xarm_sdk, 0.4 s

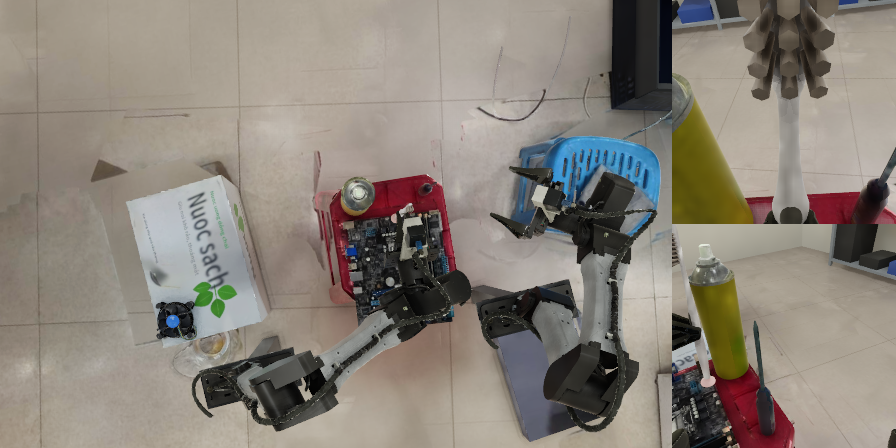R 254 -272 651, 59 79 -17, 80 -60 -2, 92. L 257 -77 611, 95 -7 -31, -9 -99 -4, 11. Camera 230 64 1794, 4 -1 -100, -24 -97 0
right.set_servo_cartesian([253.7, -271.6, 651.5, -174.4, -80.3, 47.6])
right.set_gripper_position(838)
left.set_servo_cartesian([257.3, -77.2, 610.7, -171.7, -71.8, -13.1])
left.set_gripper_position(103)

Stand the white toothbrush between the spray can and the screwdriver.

right.set_servo_cartesian([253.4, -271.4, 651.4, -173.9, -80.3, 47.1])
right.set_gripper_position(845)
left.set_servo_cartesian([288.2, -89.6, 585.3, -174.0, -76.2, -8.9])
left.set_gripper_position(47)
